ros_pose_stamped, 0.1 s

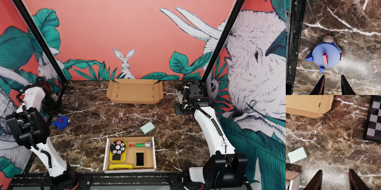R 331 -271 192, 49 8 -87, 17 -98 0, 42. L 357 448 108, 5 1 -100, 36 -93 0, 29. Camera -126 -58 870, 64 -1 -77, -1 -100 0
right_pose: {position: {x: 0.3307, y: -0.2712, z: 0.1922}, orientation: {x: -0.962, y: -0.084, z: -0.258, w: 0.022}}
right_gripper: {position: 0.0419}
left_pose: {position: {x: 0.3566, y: 0.4480, z: 0.1080}, orientation: {x: -0.983, y: -0.181, z: -0.023, w: 0.003}}
left_gripper: {position: 0.0289}

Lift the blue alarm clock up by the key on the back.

right_pose: {position: {x: 0.3307, y: -0.2712, z: 0.1921}, orientation: {x: -0.962, y: -0.085, z: -0.258, w: 0.021}}
right_gripper: {position: 0.0424}
left_pose: {position: {x: 0.3529, y: 0.4509, z: 0.1076}, orientation: {x: -0.979, y: -0.203, z: -0.006, w: -0.002}}
left_gripper: {position: 0.0287}
